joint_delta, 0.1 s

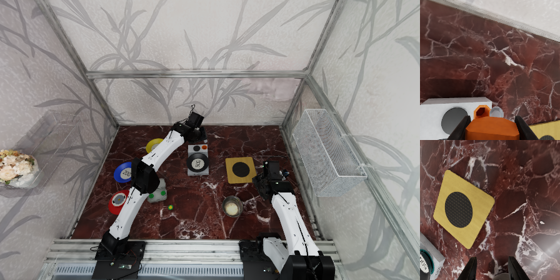R joints 0 59 42 -44 0 60, 256 -308 122, 48 -1 -88, -77 -48 -42, 35. L joints -33 147 147 -53 -4 -43, 538 -26 128, 53 -26 -80, 10 -93 36, 45. Camera -107 -85 905, 63 1 -78, 1 -100 -1

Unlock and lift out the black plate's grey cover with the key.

R500500500500500500501 L502501500465502502455
